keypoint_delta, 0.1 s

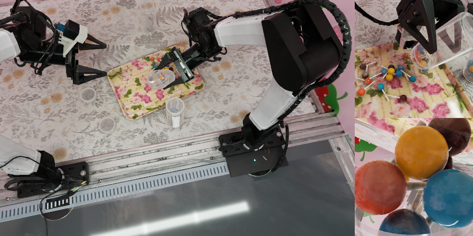R -43 595 359, -82 41 -39, 54 36 -76, 54. L -211 538 387, 93 35 11, 12 -1 -99, 94. Camera 710, 1 93 36, 100 -1 0

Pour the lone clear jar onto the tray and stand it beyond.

R502500508504489487482456498 L500500500501500496500500504
